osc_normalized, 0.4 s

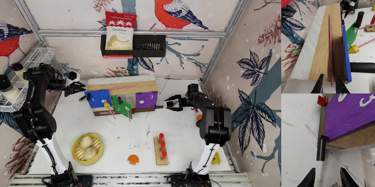R 427 -224 108, 31 74 -59, 81 11 57, 41. L 422 272 273, 27 -83 -49, -96 -18 -21, 18. Camera -116 -31 883, 63 -2 -77, -1 -100 2

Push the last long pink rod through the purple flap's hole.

[-0.003, 0.004, 0.000, -0.002, 0.011, 0.000, 0.09, 0.000, 0.000, 0.000, 0.000, 0.000, 0.000, 0.61]
